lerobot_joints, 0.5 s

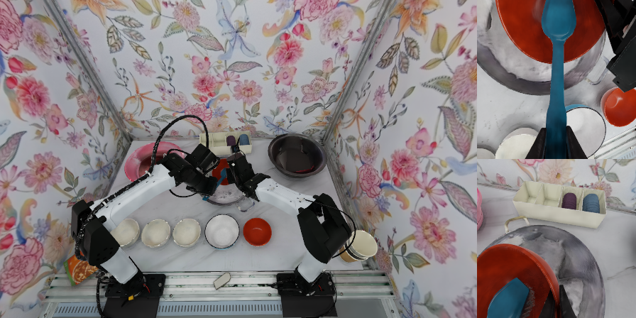R joints 38 96 66 -7 19 14, 410 -56 171, 80 20 -57, 25 -97 1, 6. L joints -41 97 90 -62 3 -22, 288 40 189, 24 -28 -93, -36 -91 18, 19. Camera -125 -64 872, 64 0 -77, -1 -100 0
{"right_j1.pos": 37.7, "right_j2.pos": 96.2, "right_j3.pos": 65.9, "right_j4.pos": -7.1, "right_j5.pos": 19.4, "right_j6.pos": 13.8, "right_grip.pos": 6, "left_j1.pos": -41.3, "left_j2.pos": 97.0, "left_j3.pos": 90.5, "left_j4.pos": -62.3, "left_j5.pos": 3.4, "left_j6.pos": -22.2, "left_grip.pos": 21}

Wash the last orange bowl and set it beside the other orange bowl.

{"right_j1.pos": 37.6, "right_j2.pos": 96.4, "right_j3.pos": 66.0, "right_j4.pos": -7.5, "right_j5.pos": 20.2, "right_j6.pos": 13.9, "right_grip.pos": 0, "left_j1.pos": -41.5, "left_j2.pos": 95.5, "left_j3.pos": 91.0, "left_j4.pos": -62.6, "left_j5.pos": 1.8, "left_j6.pos": -22.6, "left_grip.pos": 0}
